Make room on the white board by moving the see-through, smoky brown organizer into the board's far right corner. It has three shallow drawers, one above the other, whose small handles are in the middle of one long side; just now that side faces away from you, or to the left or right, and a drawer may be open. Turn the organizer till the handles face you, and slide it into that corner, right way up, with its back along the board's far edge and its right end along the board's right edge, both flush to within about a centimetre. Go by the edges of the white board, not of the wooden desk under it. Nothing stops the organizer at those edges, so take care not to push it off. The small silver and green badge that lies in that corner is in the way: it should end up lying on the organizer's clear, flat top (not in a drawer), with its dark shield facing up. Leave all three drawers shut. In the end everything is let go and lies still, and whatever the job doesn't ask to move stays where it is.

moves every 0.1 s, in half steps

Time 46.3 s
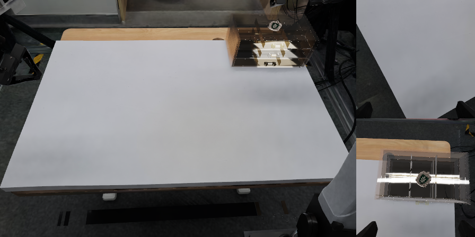C554 R570581393496584554600499508095 L430583337522587543589500455095

R500536492486502501500
R500530496488500501500
R498522498492500500500
R498508500
R498492502
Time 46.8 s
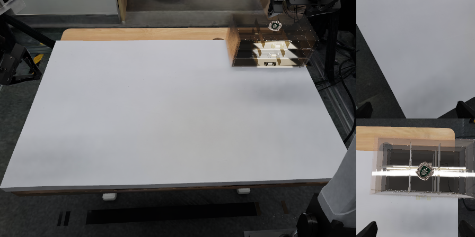C554 R570586392496588548600500507095 L430583337522587543589500455095

R498488504
R498488504
R498490504
R498490504
R500492502
R500492502
R500492502
R500494502
R500494502
R500494502
R500494500
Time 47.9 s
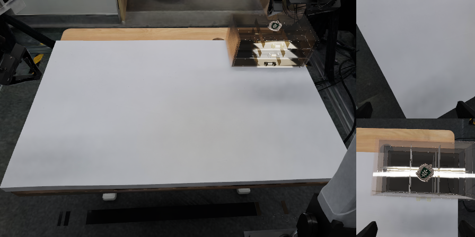C554 R570585392496587549600500507095 L430583337522587543589500455095

R500496500
R500496500
R500496500
R500496498
R500496498
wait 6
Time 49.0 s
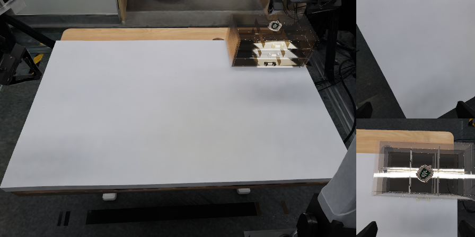C554 R570585392496587549600500507095 L430583337522587543589500455095

hold
hold
hold
hold
hold
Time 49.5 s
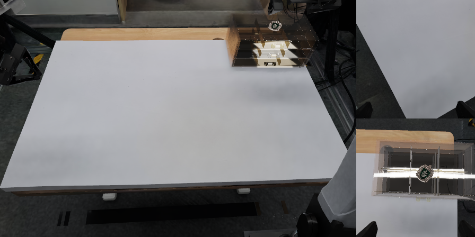C554 R570585392496587549600500507095 L430583337522587543589500455095

done
